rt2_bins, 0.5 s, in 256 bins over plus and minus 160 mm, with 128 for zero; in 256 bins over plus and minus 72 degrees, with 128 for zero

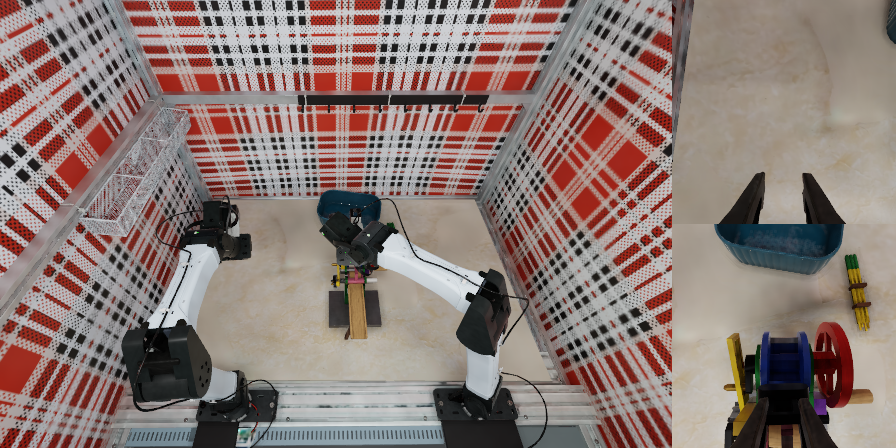R 348 -3 200, 57 0 -82, 1 -100 1, 20. L 365 328 195, 53 4 -85, 7 -100 0, 27. Camera -125 52 895, 64 0 -77, -1 -100 0

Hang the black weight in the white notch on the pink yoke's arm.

0 128 126 124 128 131 128 233 128 128 128 128 128 128 178
